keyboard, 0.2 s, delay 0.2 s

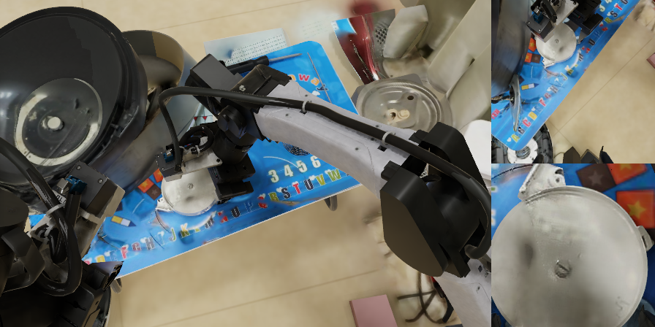R -61 680 239, -38 91 -18, -39 2 92, 92. L -151 422 57, 25 87 42, 86 -1 -51, 34. Camera 703, 0 93 36, 100 0 0

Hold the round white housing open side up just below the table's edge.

R> a5 f3 s2 L> x1
